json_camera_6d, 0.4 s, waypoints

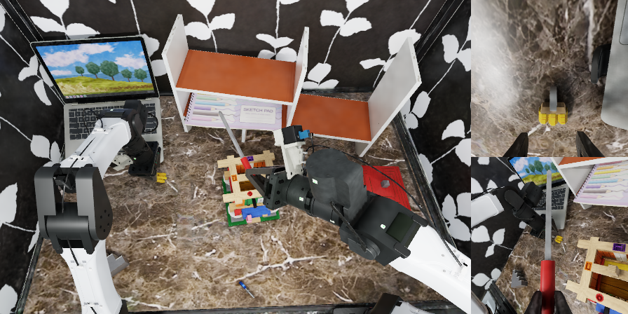R 35 32 569, -72 -27 64, 68 -10 72, 12. L -241 45 859, 12 51 85, 5 -86 51, 45. Camera 818, 1 -49 -87
{"right": {"position": [0.035, 0.032, 0.569], "rotation": [0.131, -0.959, -0.251, 0.684, -0.096, 0.723], "gripper": 0.012}, "left": {"position": [-0.241, 0.045, 0.859], "rotation": [-0.992, 0.020, 0.127, 0.048, -0.858, 0.511], "gripper": 0.045}}

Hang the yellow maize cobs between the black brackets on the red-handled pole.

{"right": {"position": [0.035, 0.033, 0.569], "rotation": [0.138, -0.961, -0.241, 0.679, -0.085, 0.729], "gripper": 0.000}, "left": {"position": [-0.237, 0.054, 0.878], "rotation": [-0.991, 0.014, 0.132, 0.055, -0.861, 0.506], "gripper": 0.044}}
